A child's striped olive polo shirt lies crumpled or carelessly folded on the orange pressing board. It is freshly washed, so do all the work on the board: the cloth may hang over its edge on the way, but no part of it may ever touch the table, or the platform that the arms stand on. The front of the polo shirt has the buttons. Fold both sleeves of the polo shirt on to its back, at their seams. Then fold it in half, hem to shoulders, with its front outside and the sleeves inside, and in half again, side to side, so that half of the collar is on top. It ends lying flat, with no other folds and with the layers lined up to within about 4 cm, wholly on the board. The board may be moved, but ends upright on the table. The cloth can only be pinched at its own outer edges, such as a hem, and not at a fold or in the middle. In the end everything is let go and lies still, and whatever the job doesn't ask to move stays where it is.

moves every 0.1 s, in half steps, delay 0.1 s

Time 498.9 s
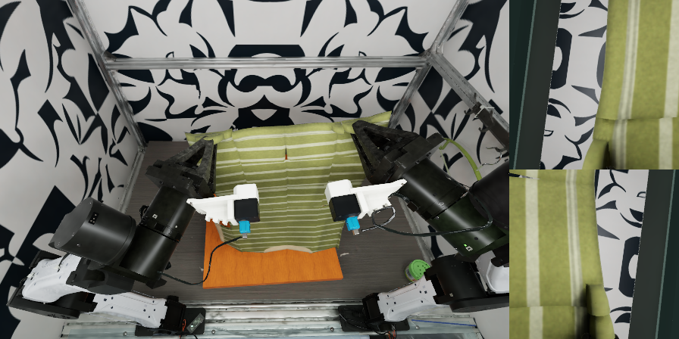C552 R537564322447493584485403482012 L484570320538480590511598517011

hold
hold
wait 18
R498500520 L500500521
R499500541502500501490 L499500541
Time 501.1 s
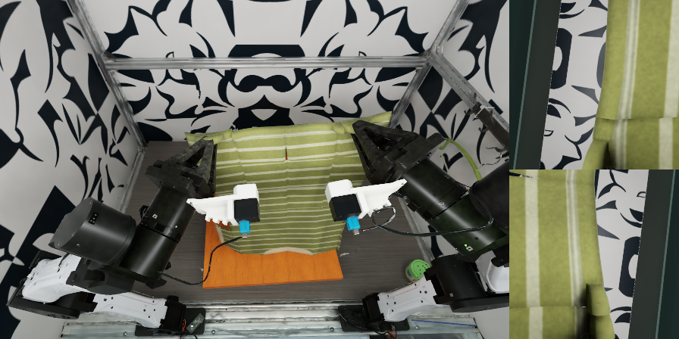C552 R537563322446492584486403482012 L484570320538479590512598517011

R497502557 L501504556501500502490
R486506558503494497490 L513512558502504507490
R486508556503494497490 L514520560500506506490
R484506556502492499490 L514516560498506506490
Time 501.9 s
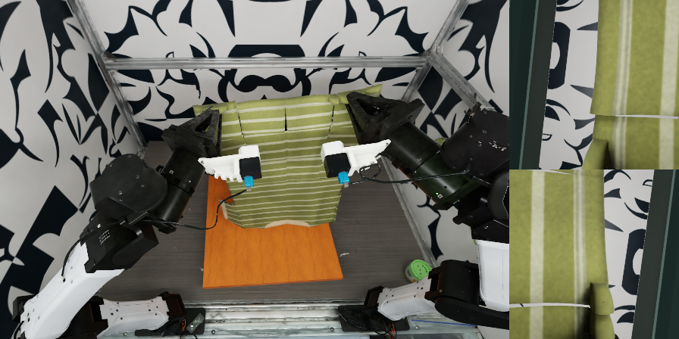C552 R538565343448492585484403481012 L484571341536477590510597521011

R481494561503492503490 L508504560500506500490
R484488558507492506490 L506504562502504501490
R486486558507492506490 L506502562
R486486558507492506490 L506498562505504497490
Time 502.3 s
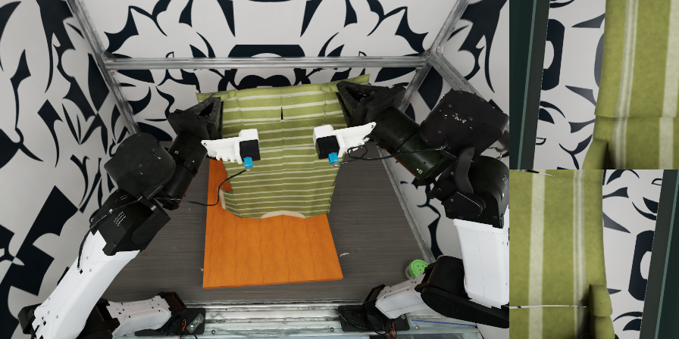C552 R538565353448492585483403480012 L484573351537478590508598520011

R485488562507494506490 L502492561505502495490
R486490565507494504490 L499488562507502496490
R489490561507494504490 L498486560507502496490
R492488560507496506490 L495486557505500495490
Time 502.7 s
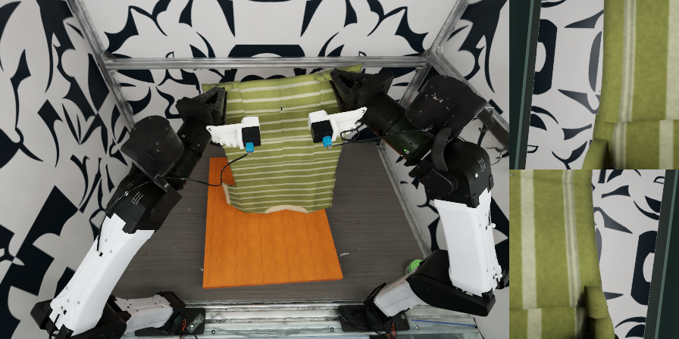C552 R537566363447491584484404479012 L485574362538478590508598520011

R493508533495496505490 L496508530493500494490
R495526509482498505490 L495526505483500495490
R498544491472500505490 L494544486472500494490
R502556486464504502490 L489558478466498497490
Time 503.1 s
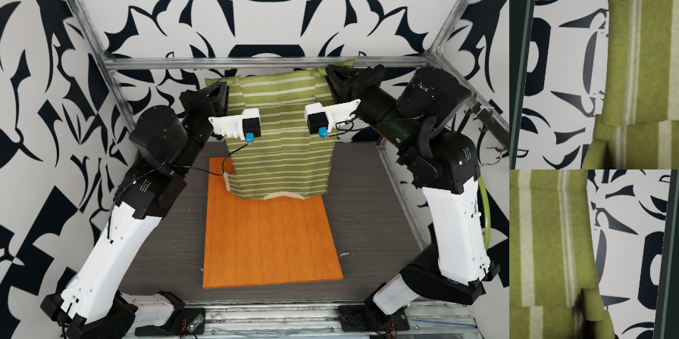C552 R536569366445495584486402484012 L486577365540483590510598514011

R502560478465504501490 L488556468466496497490
R508556471467506499490 L486554461469494498490
R511554468473506499490 L483550456473492499490
R513550462476506497490 L482548453477488500490
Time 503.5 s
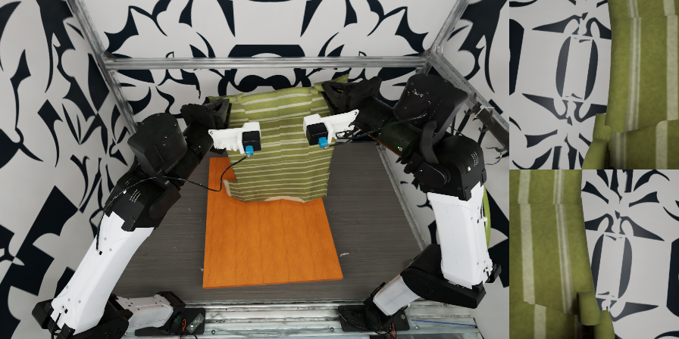C552 R535576361444507583486401499012 L487582358543494590512599500011

R515544454477506500490 L481548455476488504490
R513536452477506500490 L485548458474486505490
R513540454475508501490 L486546461471486508490
R514542456473510501490 L485540458471488508490
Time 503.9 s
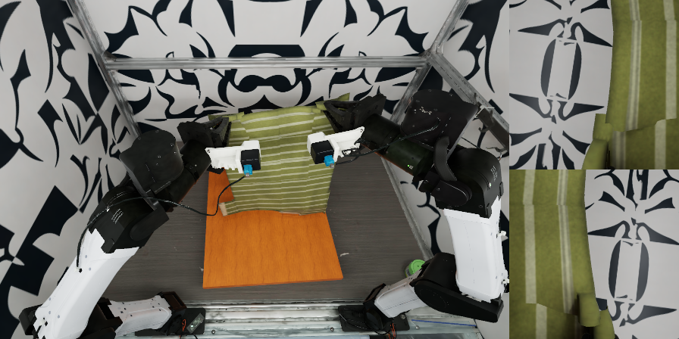C552 R535580352443515581486401508012 L488586348545504589512599490011

R518544457474512503490 L480536461475486510490
R523544456478514504490 L480542467476486512490
R525550461481516507490 L486548475481488517490
R526552468485516510490 L489548480484488520490
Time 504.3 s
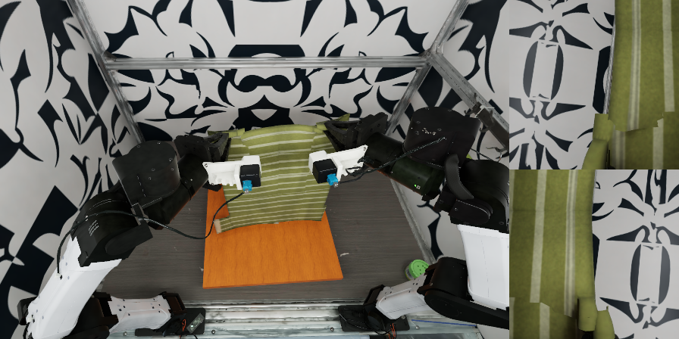C552 R536586342443523579487403519012 L487588339546513588510598480011

R521534477494516513490 L490528483492488521490
R515506483503516518490 L490506483500488521490
R511476484515514521490 L487480486511488520490
R510460486521514522490 L485466487517486519490
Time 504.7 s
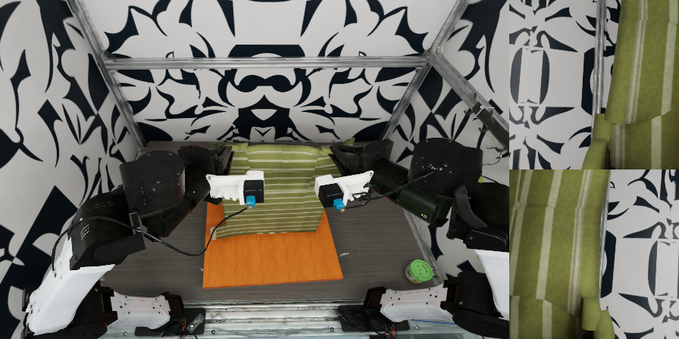C552 R538592335444523580491403522012 L489589333547518587503598479011

R512454487523514521490 L487458488523486523490
R514450487525516522490 L489452487525486523490
R513450489526516518490 L489452489525486523490
R515452490527516516490 L489454489525486523490
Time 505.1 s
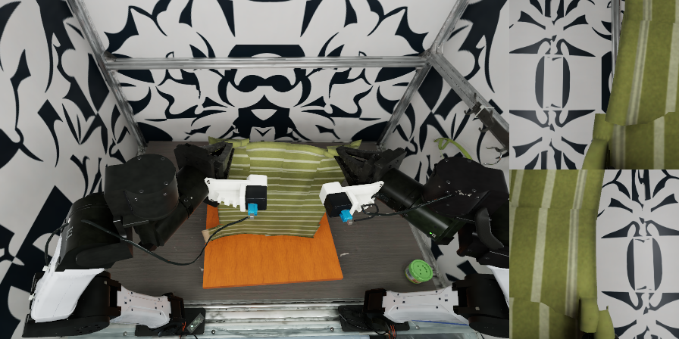C552 R539586330443508582501401511012 L490580328547510588498599490011

R515450490527516516490 L489454489525484523490
R516450488525516513490 L491452487525484522490
R516446486525514513490 L494450486528484520490
R516446486526516511490 L494446486528486518490
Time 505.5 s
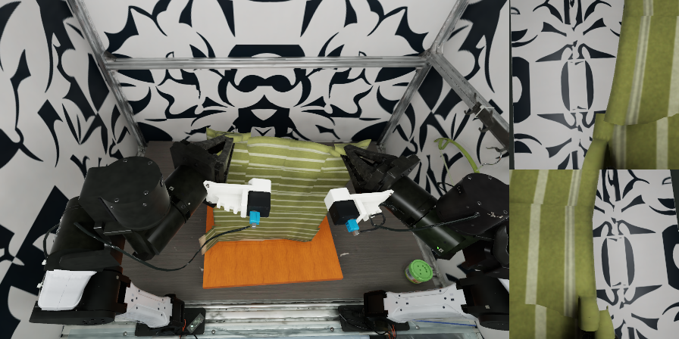C552 R540579326444494582509400499012 L491573324547503588490599502011

R515448483528516510490 L492444483529486514490
R516448480529516508490 L493440481528486510490
R515460490521516506490 L493458490521486508490
R516472500511514505490 L487474501511486505490
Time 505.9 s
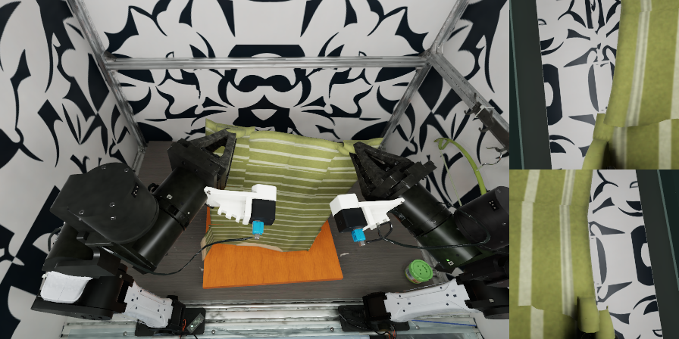C552 R541573321446481582513402486012 L493565319548493587485598516011

R514484508505512504490 L485488508505486504490
R507496506502508501490 L489496509503488503490
R501500504502506499490 L492500506501490502490
R499504504501506496490 L494502507501490502490
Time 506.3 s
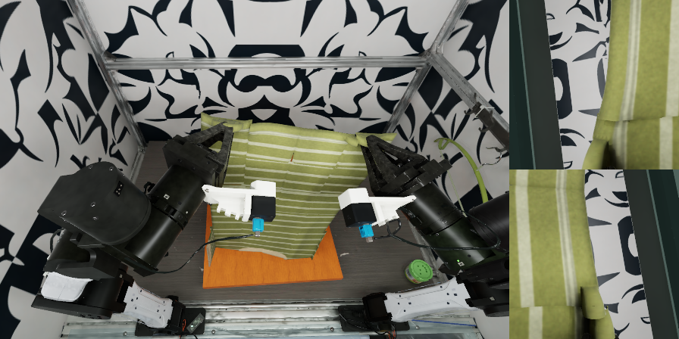C552 R544570322450478583516403483012 L491563320545491589485597517011

R497504503 L495504505499492502490
R496504501 L497504503
R494504500 L498502501
R494504500
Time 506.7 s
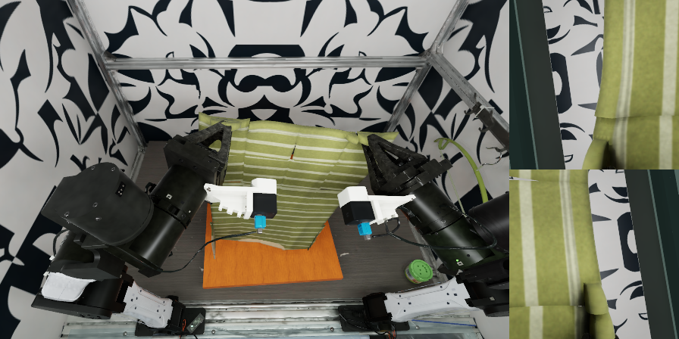C552 R544570322451478585514403483012 L490563320542492590483597517011

R494504500
R496502499
hold
hold
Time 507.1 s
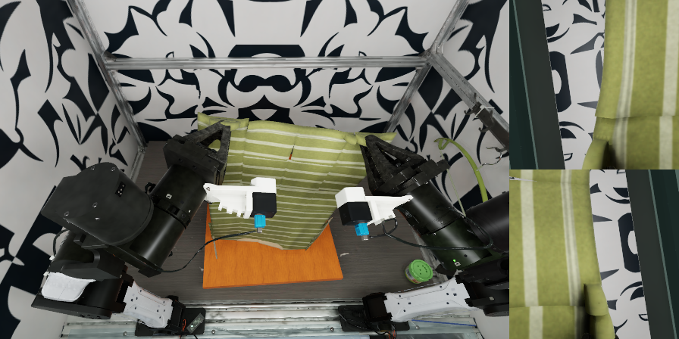C552 R543570322451478585514402483012 L490563320541492591483597517011

hold
hold
hold
hold
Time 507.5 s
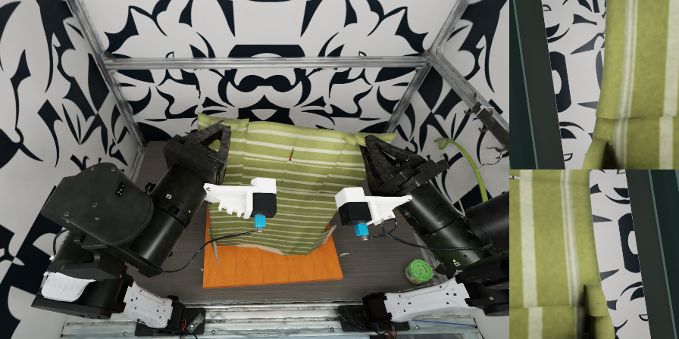C552 R543570322451478584514402483012 L490563320542492591483597517011

hold
hold
hold
hold
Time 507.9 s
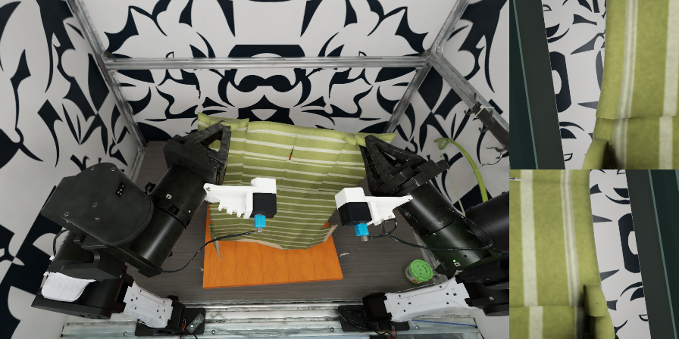C552 R543570322451478584514402483012 L490563320542492591483597517011

hold
hold
hold
hold
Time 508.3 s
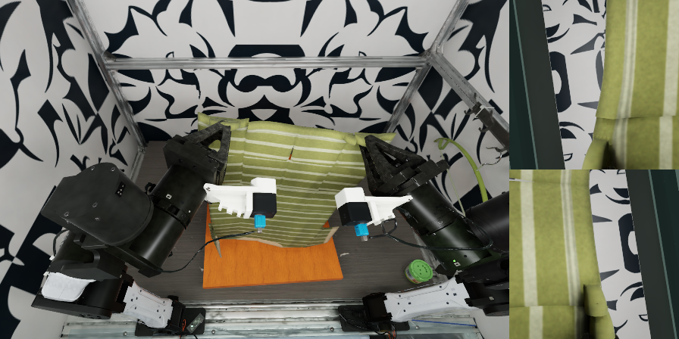C552 R543570322451478584514402483012 L490563320542492591483597517011

hold
hold
hold
hold
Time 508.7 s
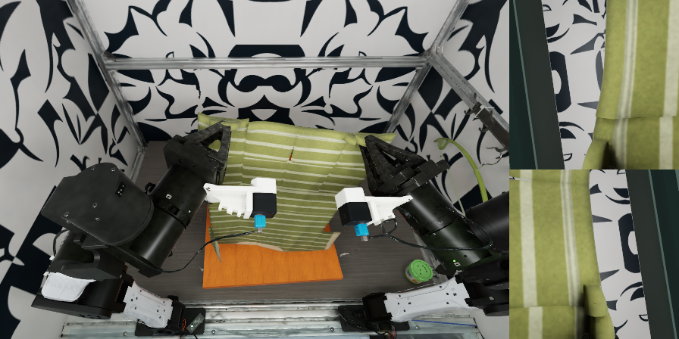C552 R543570322451478584514402483012 L490563320542492591484597516011

hold
hold
hold
hold
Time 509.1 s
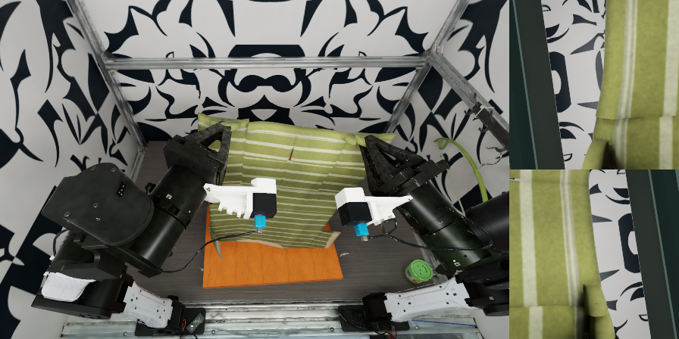C552 R543570322451478584514402483012 L490563320542492591483597516011

hold
hold
hold
hold
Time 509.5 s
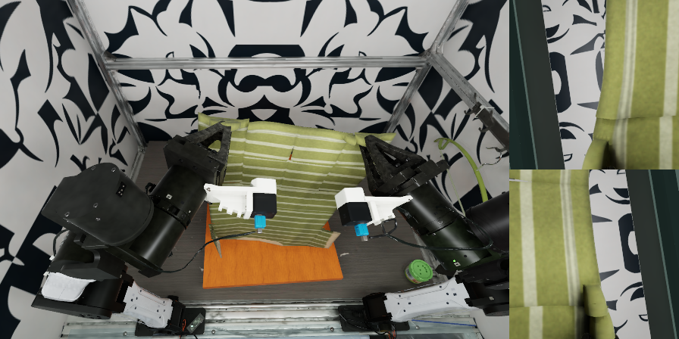C552 R543570322451478584514402483012 L490563320542492590483597517011

hold
hold
hold
hold
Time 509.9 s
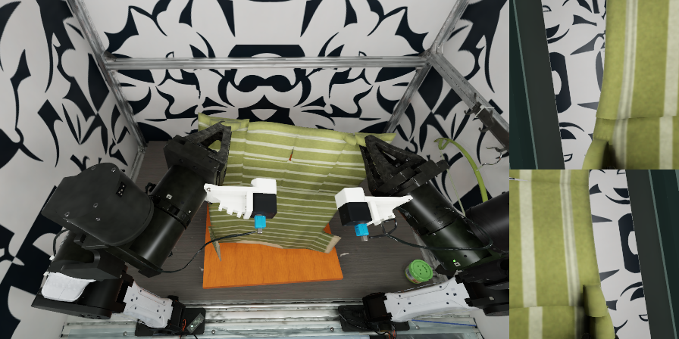C552 R543570322451478584514402483012 L490563320542492590483597517011

hold
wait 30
R500500521 L498500520
R499500541 L498500539
R497498555 L497500555
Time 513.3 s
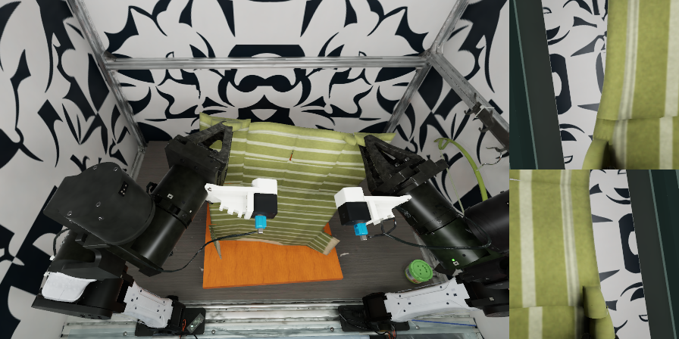C552 R545571325454478586512402482012 L490563323541492591483597517011

R486500550499490502490 L501502556
R479502546499486502490 L501502554500508500490
R481500547499484504490 L500500552500508500490
R483496508498484506490 L503496513499510498490
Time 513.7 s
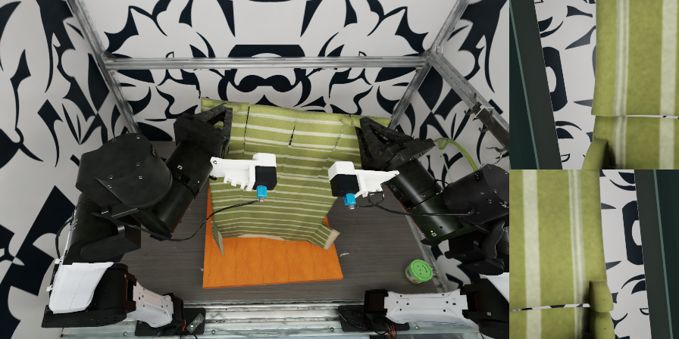C552 R544571336456479587510402482012 L490564334539492592481597516011

R488492470496484505490 L505496474497510497490
R488494440496486505490 L500494446497506497490
R509488436496494507490 L489494441495498495490
R526488445496506507490 L475494449495488496490
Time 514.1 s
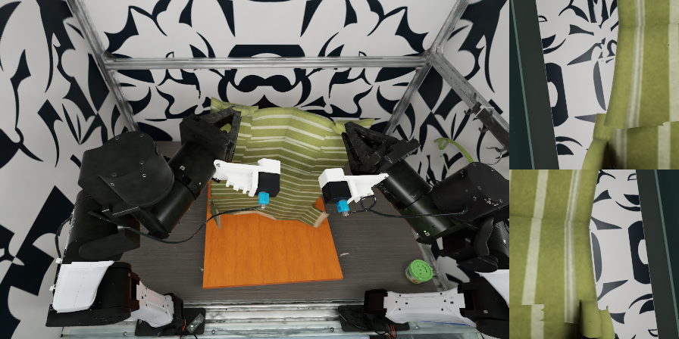C552 R538572329446481582512402486012 L495564326549494587483597516011

R529492454496512505490 L464496457495484496490
R526512489491514504490 L458510488490478497490
R524532519487514503490 L460528518487478496490
R518548538482510499490 L463544535482478497490
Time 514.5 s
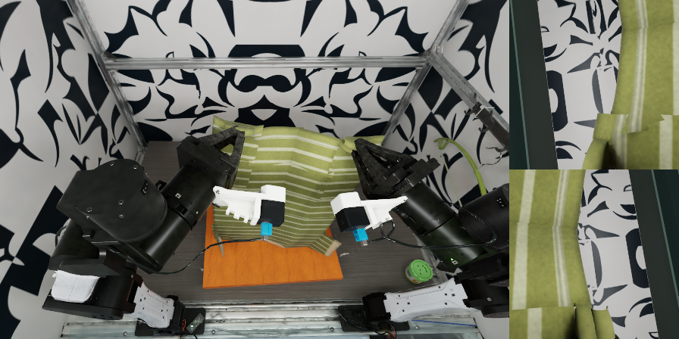C552 R541572323447482583514402488012 L494566320547497588482598513011

R506562537480502498490 L471554536480482497490
R493562531477492500490 L478556535478486496490
R486562529477488500490 L482554534478490496490
R482554534477484502490 L485544539478490496490
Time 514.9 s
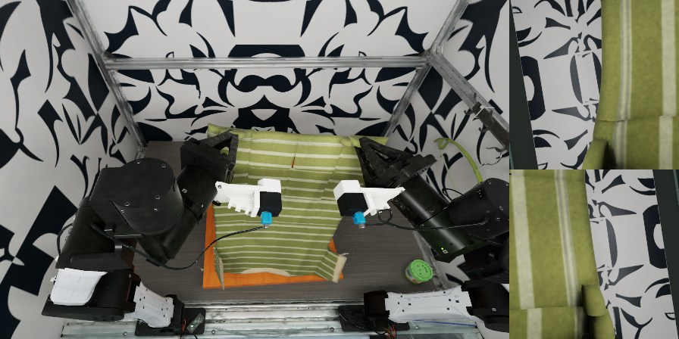C552 R545579330451490587513401496012 L492574326539505592482598502011

R479550540475482501490 L490540543478492496490
R477542545477482502490 L495534546480494497490
R473538544479480502490 L495534548482494499490
R475526539484480504490 L492526543486498498490
